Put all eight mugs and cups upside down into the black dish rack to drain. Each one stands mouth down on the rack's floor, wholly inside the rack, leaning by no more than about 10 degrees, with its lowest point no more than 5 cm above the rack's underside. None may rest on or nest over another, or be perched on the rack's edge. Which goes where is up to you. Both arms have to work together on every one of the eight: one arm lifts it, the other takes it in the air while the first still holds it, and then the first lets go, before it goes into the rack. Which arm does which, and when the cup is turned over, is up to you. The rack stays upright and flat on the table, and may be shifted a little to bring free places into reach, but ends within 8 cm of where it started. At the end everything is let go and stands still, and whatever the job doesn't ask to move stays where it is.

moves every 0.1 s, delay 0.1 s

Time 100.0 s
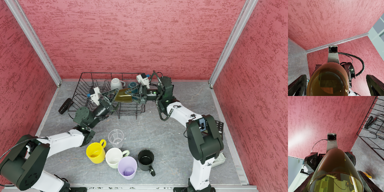C551 R484652377400500498499594533071 L478648377566477572501405469099

R500498500 L505505507498499502500
R500498500 L503503507499498502460
R500498500 L503504506499499502460
R500498500 L503504506499499503460
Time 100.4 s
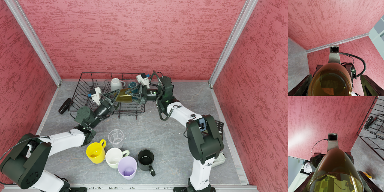C551 R484652377400500497499594534071 L478649377566479572502405470072

L503500504500499502460
L503500504500499502460
L503500504500499502460
L503500504
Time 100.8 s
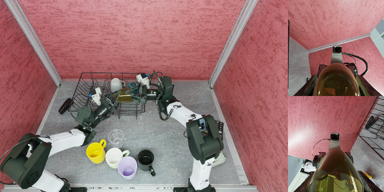C551 R484652377400500497499594534071 L478650378566480573502404471063

L503500504
L503500504
L503500504
L502501503
R498501499 L501501503
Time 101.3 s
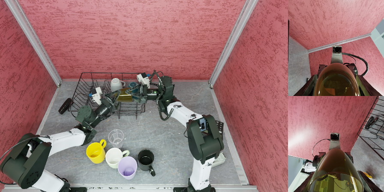C551 R485651377400500497499594534071 L479649378566480573502404471063

R498501499 L501501502
R498501499 L501501502
R498501498 L501501502
R498501498 L501501502
R498501498 L501501502
R498501498 L501501502
R498502498 L500502502
R497501498 L500502501
R497502498
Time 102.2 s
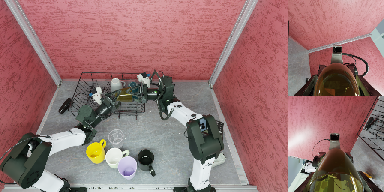C551 R485651378400500498499594534071 L479649379566480573502404472063

R497502498
R497501498501499500529
R497502497501499500529
R497502497500499500525
R500501499
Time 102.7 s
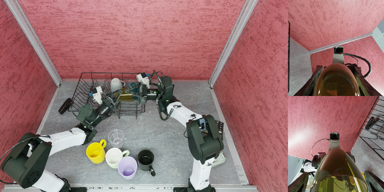C551 R484651377400500497499594535097 L480649379565481573506405470063

R502501501 L498500499499502497490
R502502501 L498499499499502497490
R502502501 L499499498499502497490
R511501502 L495498497499502496490
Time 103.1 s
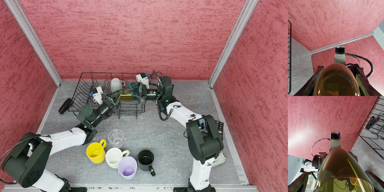C551 R484651377400500496498594535098 L480650379565482574507405470063

R520501503 L491498497499501496490
R532501503 L484498496499502497490
R542501502499500499500 L477498494500502497490
R535502491502499497500 L470499494500502499490
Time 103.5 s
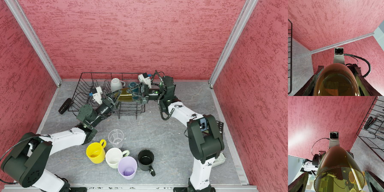C551 R488653378400500498499594533098 L478651380565483574507405471063

R522502478505498494500 L468496492500503501490
R502506466506496491500 L475494495501504505490
R487513459506495488500 L483498498500505509490
R480522459504496487500 L491504501499505511490
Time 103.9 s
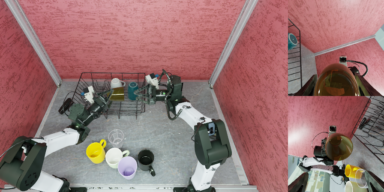C551 R494653375400506499505592539098 L468651381564485575511405472063

R478527462503499486500 L497506506498505514490
R480529466504501485500 L500503509499504515490
R480527468504502485500 L502504512499504516490
R487520477504502489500 L502506508499503512490
